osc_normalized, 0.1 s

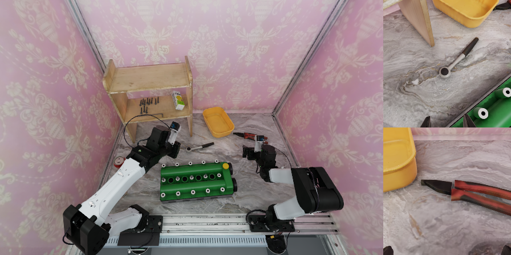R 380 -289 89, 90 3 -44, 2 -100 -2, 95. L 300 141 244, 65 -36 -67, -48 -88 0, 30. Camera -122 66 885, 63 0 -77, 0 -100 0

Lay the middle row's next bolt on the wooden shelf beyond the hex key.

[0.000, 0.000, 0.000, 0.000, 0.000, 0.000, -1.00, -0.087, -0.147, -0.046, 0.049, 0.063, -0.120, 0.37]
